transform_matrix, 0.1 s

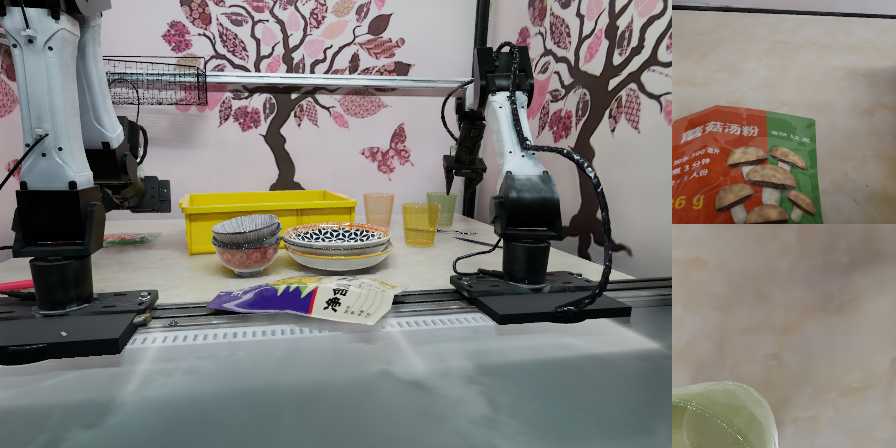R 538 -452 98, 41 -1 -91, -19 -98 -7, 46. L 389 329 96, 92 12 -37, 13 -99 -2, 93. Camera -530 57 216, 97 -16 -18, -16 -99 0
right matrix: 0.891 -0.192 0.412 0.538 -0.206 -0.979 -0.011 -0.452 0.406 -0.075 -0.911 0.098; gripper: 0.046
left matrix: 0.371 0.127 0.920 0.389 0.032 -0.992 0.124 0.329 0.928 -0.016 -0.372 0.096; gripper: 0.093

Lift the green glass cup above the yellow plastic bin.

right matrix: 0.892 -0.188 0.411 0.539 -0.205 -0.979 -0.003 -0.449 0.403 -0.082 -0.911 0.085
